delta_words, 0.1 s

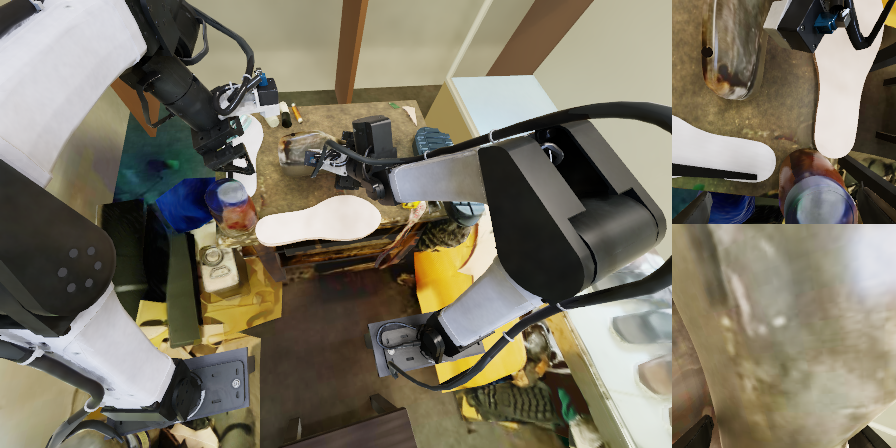R 61 505 412, -29 64 71, 9 -73 68, 82. L -136 384 319, 38 92 9, 33 -5 -94, 92. Camera 557, 8 91 42, 100 -9 0

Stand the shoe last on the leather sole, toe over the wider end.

R left 3 down 4 near 15 ccw 5 tipright 3 close 16 L left 5 up 9 away 4 tipaway 2 ccw 1
